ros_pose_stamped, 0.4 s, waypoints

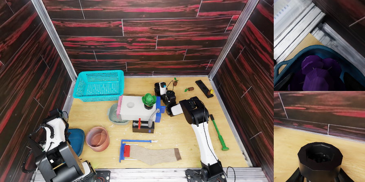R 592 -109 33, 93 34 -14, 35 -94 0, 46. L 128 478 100, -25 39 -88, 75 66 8, 86. Camera -117 52 882, 63 0 -78, -1 -100 -1
right_pose: {position: {x: 0.5916, y: -0.1091, z: 0.0329}, orientation: {x: -0.743, y: -0.134, z: -0.646, w: 0.116}}
right_gripper: {position: 0.0459}
left_pose: {position: {x: 0.1278, y: 0.4782, z: 0.1003}, orientation: {x: -0.392, y: -0.888, z: -0.133, w: 0.202}}
left_gripper: {position: 0.0856}

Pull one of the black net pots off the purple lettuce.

right_pose: {position: {x: 0.5949, y: -0.1086, z: 0.0294}, orientation: {x: -0.743, y: -0.134, z: -0.646, w: 0.115}}
right_gripper: {position: 0.0759}
left_pose: {position: {x: 0.1261, y: 0.4784, z: 0.0940}, orientation: {x: -0.392, y: -0.888, z: -0.133, w: 0.201}}
left_gripper: {position: 0.0445}
